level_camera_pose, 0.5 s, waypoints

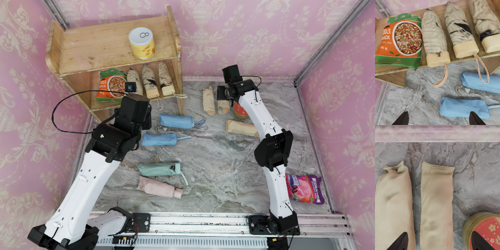R 196 786 545, 2 86 51, 100 -1 -2, 64. L -180 577 328, -17 65 74, 98 14 11, 62. Camera 894, 0 90 43, 100 0 0
R549696386502586551600499498064 L455644332483565574598514511062

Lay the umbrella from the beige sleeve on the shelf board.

done
